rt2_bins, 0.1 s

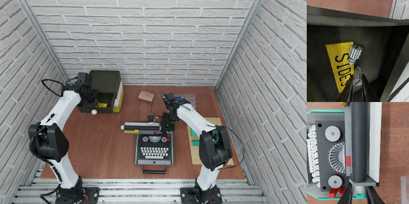R 317 -120 117, 2 32 -95, 100 -2 2, 22. L 461 275 185, 47 -2 -88, 88 -2 47, 18. Camera -124 -56 905, 63 -1 -78, 0 -100 1

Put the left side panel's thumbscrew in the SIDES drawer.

0 128 128 128 128 128 128 226 128 128 128 128 128 128 250
